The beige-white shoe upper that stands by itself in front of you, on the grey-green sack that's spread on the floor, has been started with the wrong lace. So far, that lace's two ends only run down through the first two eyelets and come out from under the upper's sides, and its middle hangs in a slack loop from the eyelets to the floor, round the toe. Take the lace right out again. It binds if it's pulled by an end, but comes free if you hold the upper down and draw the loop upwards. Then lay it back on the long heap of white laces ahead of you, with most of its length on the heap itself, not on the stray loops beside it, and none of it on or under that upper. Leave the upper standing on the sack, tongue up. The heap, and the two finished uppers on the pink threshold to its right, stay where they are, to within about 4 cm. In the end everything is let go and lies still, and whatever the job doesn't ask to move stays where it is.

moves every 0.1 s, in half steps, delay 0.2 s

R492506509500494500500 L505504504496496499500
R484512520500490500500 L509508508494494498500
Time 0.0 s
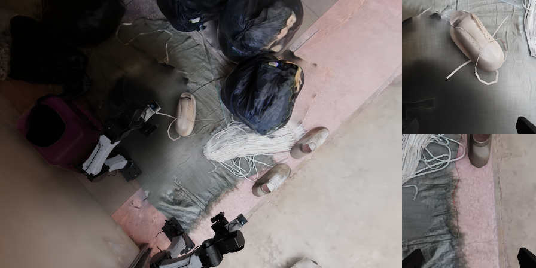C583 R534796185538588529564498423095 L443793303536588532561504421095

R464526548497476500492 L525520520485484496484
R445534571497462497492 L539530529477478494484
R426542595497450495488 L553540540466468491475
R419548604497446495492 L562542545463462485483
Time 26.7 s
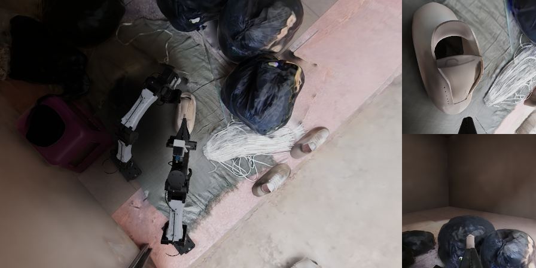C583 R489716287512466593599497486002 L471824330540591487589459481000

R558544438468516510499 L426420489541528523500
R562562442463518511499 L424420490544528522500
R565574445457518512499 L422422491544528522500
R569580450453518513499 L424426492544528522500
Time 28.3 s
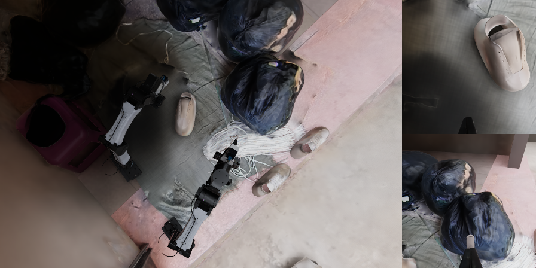C583 R541759275547518586588497453002 L448805329515597521580501441000

R594560546504510498499 L491488495
R593554544504512498499 L495496496
R591544540507512495499
R576550533505514497499 L500504500
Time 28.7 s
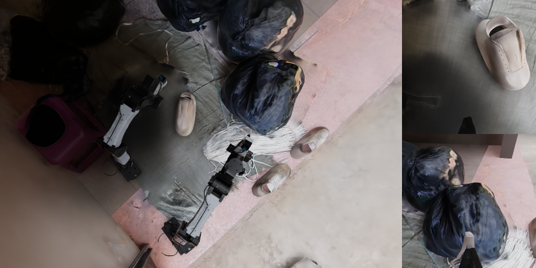C583 R557775282552524582585497447002 L447802328516596524581501441000

R564566526501516498499
R530582514492514507499
R502600504483512515499
R472612493477510522499
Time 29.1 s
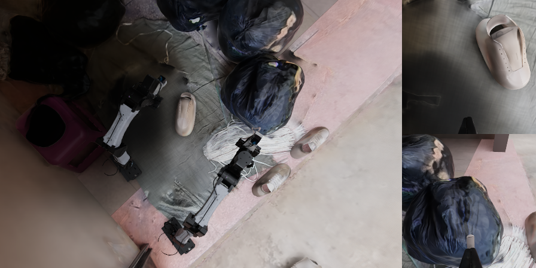C583 R565785285556526579582497443002 L447802328515596523581501441000

R450618485473510524499
R430618482471508526499
R419602476473506524499
R421576470477508522499
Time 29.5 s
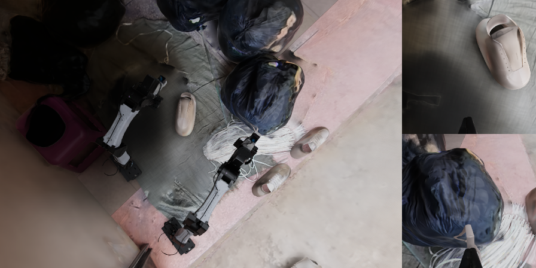C583 R562809284555545570579497439002 L447802328515596523581501441000

R428560465481510521499
R431562465481510521499
R428574465478510521499
R425582465475510521499
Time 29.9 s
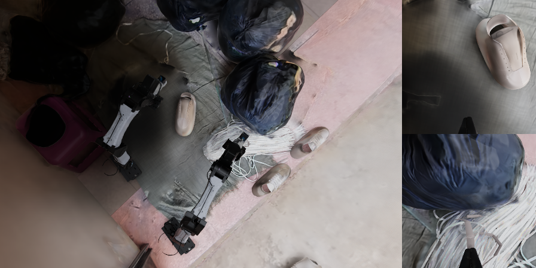C583 R550825280550562561579498439002 L447802328515596523581501441000

R425586465474510523499
R425590465474510523499
R426596464473510524499
R432604463471510523499
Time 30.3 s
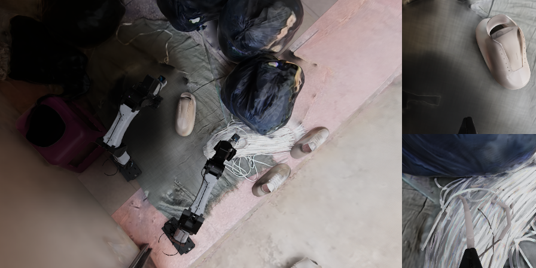C583 R538838277543574552578499437002 L447802328515596523581501441000

R434610464470510522499
R442608466471510520499
R450600467472508519499
R461576471477506512499
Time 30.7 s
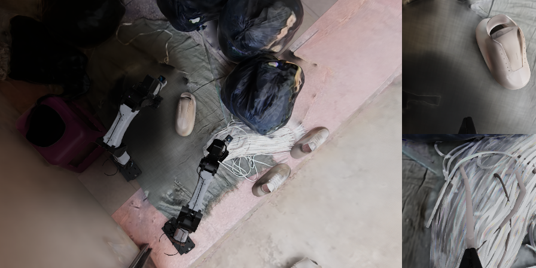C583 R530848274537582544576500435002 L447802328515596523581501441000

R472556475482506509499
R479540481487504507499
R484534482488504506499
R487532484489502504499
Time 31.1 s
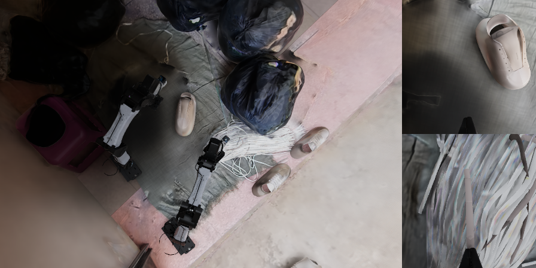C583 R525856272533587536575499433002 L447803328515596523581501441000

R487528484490502502499
R487526487490500502499
R487526487490500502499
R490524487490500502499
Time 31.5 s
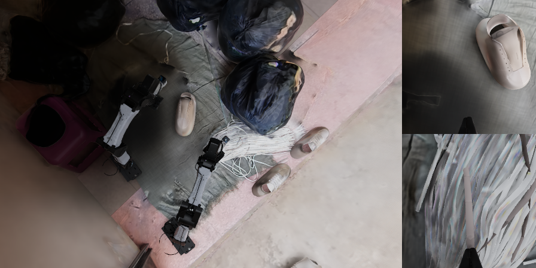C583 R525857271533588535574499433002 L447803328515596523581501441000

R493518489493500502499
R498510490
R501502496
hold
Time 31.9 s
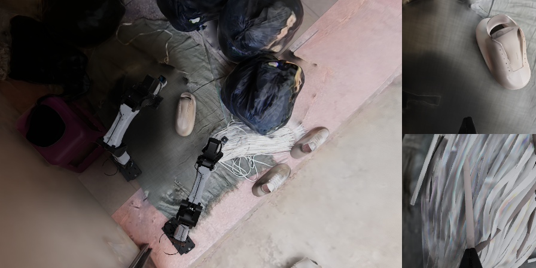C583 R523860270531589532574498433002 L447803328515596523581501441000

R503494503
R503494503
R503494503
R502494501
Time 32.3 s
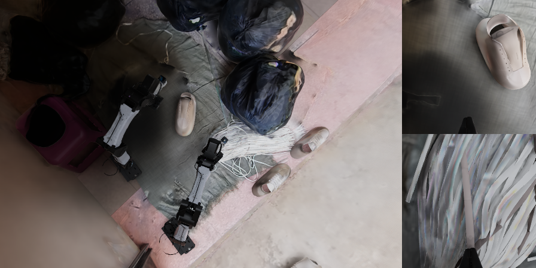C583 R523861269531590531574497433002 L447803328515596523581501441000

R502496501
R503496503
R502496501
R502496501
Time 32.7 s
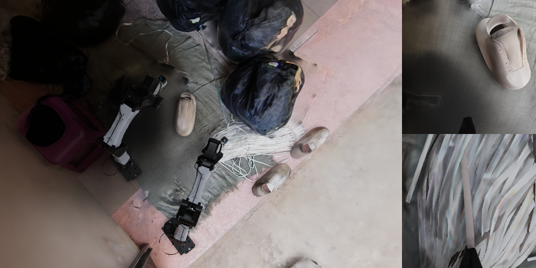C583 R523861269531590531574497433002 L447803328515596523581501441000

R500496503
R502496501
R502496501
R500496503
R500496503
R502496501
R502496501501500498537
R502496501501500498537
R500496503501500498524
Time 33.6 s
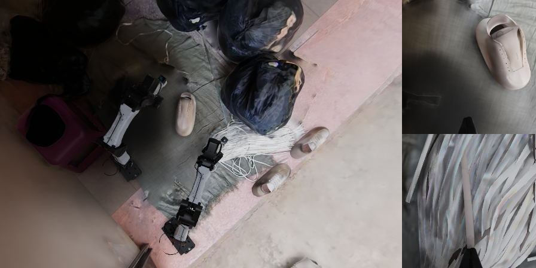C583 R523861269531590531574497433013 L447803328515596523581501441000

R500496503
hold
hold
R499486502
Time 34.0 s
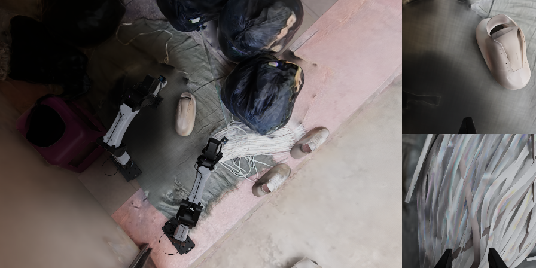C583 R523861269532590531574497433037 L447803328515596523581501441000

R498476499
R494442495
R492410491
R493368489505504497505
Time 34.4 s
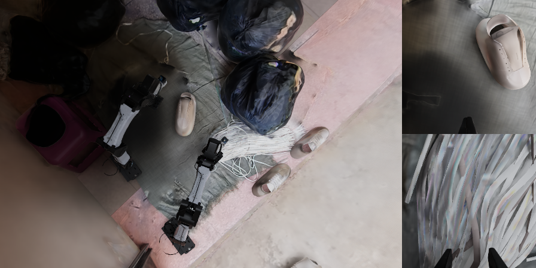C583 R523861269532590530574497433037 L447803328515596523581501441000

R494338488509506495505
R494332479509510492500
R494340472506514492500
R494366467502514494500
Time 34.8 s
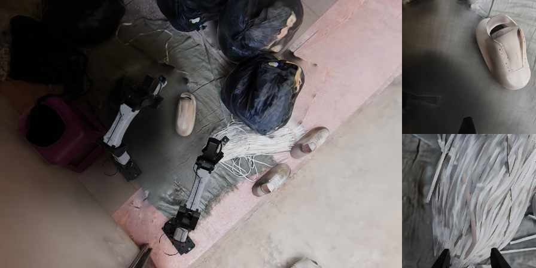C583 R524840269535587535573498432041 L447803328515596523581501441000

R493384464501514496500
R493418464497510497500
R492438468496508499500
R490460474496506499500
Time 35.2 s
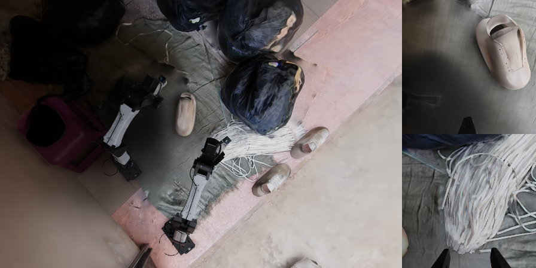C583 R524821268541584536569498427041 L447803328515596523581501441000

R491476480
R491488485
R493488489
R495486491
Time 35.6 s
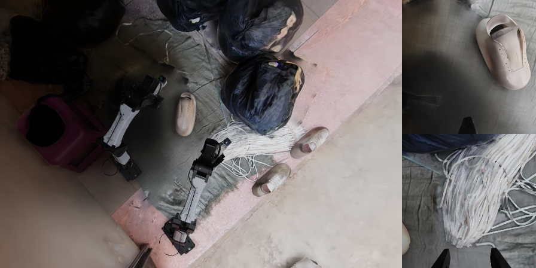C583 R524818266542584534567497426041 L447803328515596523581501441000

R495486493
R497484495
R497484497
R498486499
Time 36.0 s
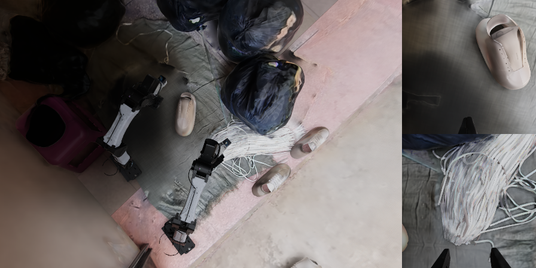C583 R523818265542585533567496426041 L447803328515596523581501441000

R498492499
R500494500
hold
hold
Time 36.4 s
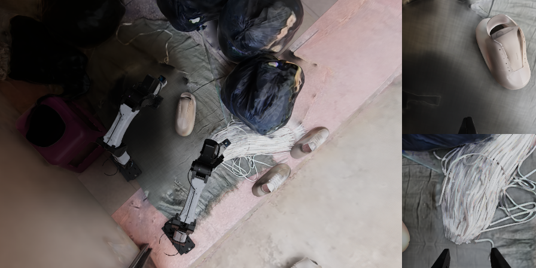C583 R523816265542584533567496425041 L447803328515596523581501441000

hold
hold
hold
hold
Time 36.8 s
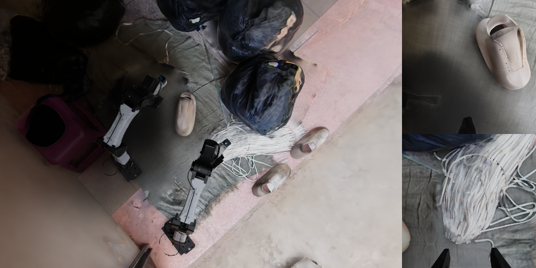C583 R523816265542584533567496425041 L447803328515596523581501441000

hold
hold
hold
hold
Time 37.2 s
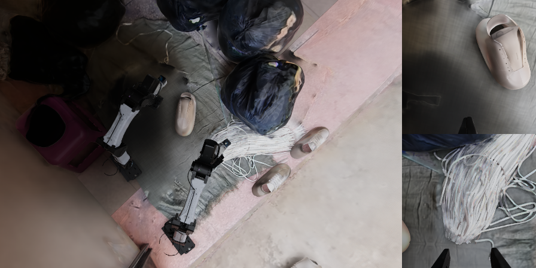C583 R523816265542584533567496425041 L447803328515596523581501441000

hold
hold
hold
hold
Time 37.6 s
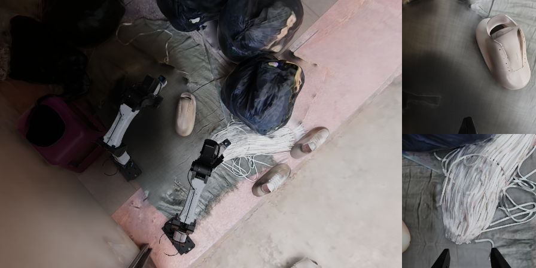C583 R523816265542584533567496425041 L447803328515596523581501441000

done
